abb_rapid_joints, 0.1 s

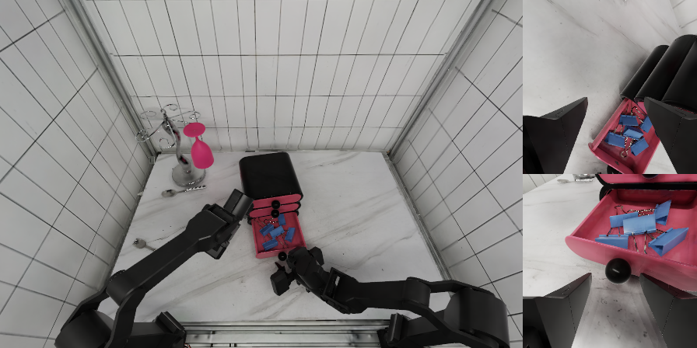R joints 60 91 24 28 16 23, 222 -18 37, 62 51 -60, 54 -83 -14, 57. L joints -35 82 58 -40 -18 -87, 303 153 135, 52 1 -85, 71 -55 43, 68. Camera -41 58 802, 64 0 -77, 0 -100 0
T_ROB_R: MoveAbsJ [59.9,90.8,23.9,28.4,16.1,22.9], vmax, fine, tool0;
T_ROB_R: g_MoveTo 57.0;
T_ROB_L: MoveAbsJ [-34.9,81.7,58.4,-40.4,-17.8,-87.5], vmax, fine, tool0;
T_ROB_L: g_MoveTo 67.6;

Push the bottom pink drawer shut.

T_ROB_R: MoveAbsJ [57.7,92.4,25.5,29.1,14.6,21.3], vmax, fine, tool0;
T_ROB_L: g_MoveTo 68.3;
